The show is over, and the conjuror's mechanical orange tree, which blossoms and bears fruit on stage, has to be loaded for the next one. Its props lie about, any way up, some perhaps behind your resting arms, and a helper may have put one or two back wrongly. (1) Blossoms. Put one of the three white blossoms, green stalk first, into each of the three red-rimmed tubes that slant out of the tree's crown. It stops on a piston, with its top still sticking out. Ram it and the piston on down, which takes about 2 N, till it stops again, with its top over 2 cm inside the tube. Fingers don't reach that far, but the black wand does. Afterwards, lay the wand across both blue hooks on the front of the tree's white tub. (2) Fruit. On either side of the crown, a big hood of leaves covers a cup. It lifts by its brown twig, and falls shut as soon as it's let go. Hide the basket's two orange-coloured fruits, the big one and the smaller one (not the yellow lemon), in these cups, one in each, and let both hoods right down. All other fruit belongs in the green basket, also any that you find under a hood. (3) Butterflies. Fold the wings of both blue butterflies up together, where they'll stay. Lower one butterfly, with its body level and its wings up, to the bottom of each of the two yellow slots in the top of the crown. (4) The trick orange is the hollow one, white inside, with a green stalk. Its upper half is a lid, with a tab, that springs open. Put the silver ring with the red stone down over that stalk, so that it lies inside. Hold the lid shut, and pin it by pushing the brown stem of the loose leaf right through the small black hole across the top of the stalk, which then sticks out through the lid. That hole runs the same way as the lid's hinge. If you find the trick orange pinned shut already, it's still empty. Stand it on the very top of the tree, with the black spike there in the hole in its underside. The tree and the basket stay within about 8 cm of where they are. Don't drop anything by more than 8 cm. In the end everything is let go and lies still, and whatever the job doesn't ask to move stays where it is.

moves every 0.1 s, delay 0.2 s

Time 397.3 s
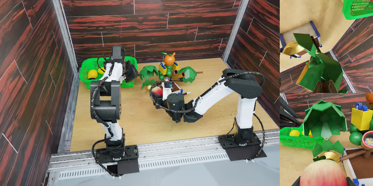C543 R522668429459513590591514540056 L497656451550565557466455582013

R505498497
R505498497
R505498497
R505498497
R505498497
R503498497
R502499498
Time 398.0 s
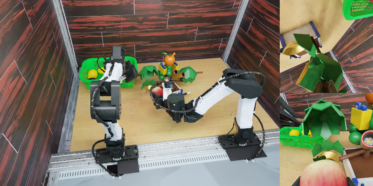C543 R523668429459513590591514540056 L497656451550565557466455582013

hold
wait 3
R505496497505494497490
R510492494510489494490
R512486491515485493490
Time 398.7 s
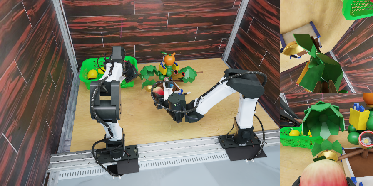C543 R524668428458513590591513540056 L497656451550565557466455582013

R508477490517482495490
R505472490519480496490 L504502493507501503500
R505470490520480496490 L507505487513501506500
R506470491521480496490 L510507482519501508500
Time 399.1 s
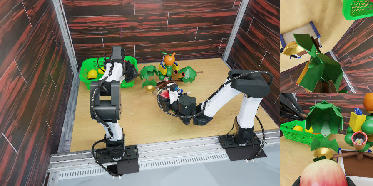C543 R531668425446507584584498554056 L497656451549565558465453581013

R506471489521479496490 L513504483522502509500
R506472487522479496490 L512504489525502509500
R506472486522478496490 L510504493526502510500
R505473485522478496490 L509505496527502510500
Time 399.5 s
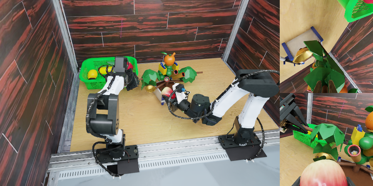C543 R536663423433499574573483566056 L498662443543559569469438572013

R505475485522478495490 L509503497528502510500
R500479485522477495490 L507501500528502510500
R497485485522477493490 L507499502527502509500
R492493486522477492490 L506496505526502509500
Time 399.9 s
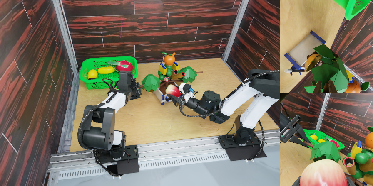C543 R540657421420491560559467574056 L500670438538548579477422558013

R491496486522477492490 L506497504524503508500
R489499486522476491490 L506498504522503508500
R489500486522476492490 L506500504521503508500
R488502486522476491490 L507499502515503507500
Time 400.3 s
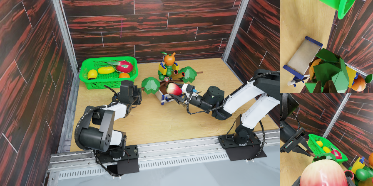C543 R539655420410489543542450575056 L500673439534534588483410541013

R487502487522476492490 L507499500510504505500
R486500489522476493490 L507499498505504504500
R486500490522476493490 L508500498503504503500
R487502490522476492490 L508500498502504503523
